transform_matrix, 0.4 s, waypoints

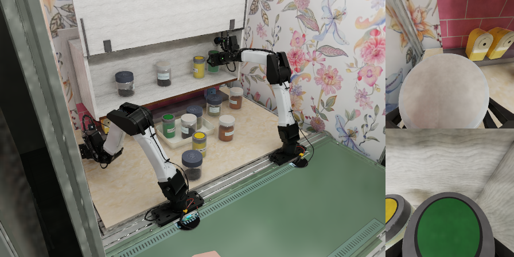R 604 -307 280, 91 -1 -40, -1 -100 0, 68. L 491 453 62, 93 -13 -34, -14 -99 -1, 91. Camera -668 694 866, 69 -47 -54, -56 -83 0
right matrix: 0.403 -0.009 0.915 0.604 -0.008 -1.000 -0.007 -0.307 0.915 -0.004 -0.404 0.280; gripper: 0.068
left matrix: 0.335 -0.141 0.932 0.491 -0.056 -0.990 -0.129 0.453 0.941 -0.009 -0.340 0.062; gripper: 0.091

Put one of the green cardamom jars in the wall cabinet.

right matrix: 0.429 0.006 0.903 0.619 -0.003 -1.000 0.008 -0.303 0.903 -0.006 -0.429 0.258; gripper: 0.047
left matrix: 0.335 -0.118 0.935 0.503 -0.038 -0.993 -0.112 0.455 0.941 0.002 -0.337 0.060; gripper: 0.092
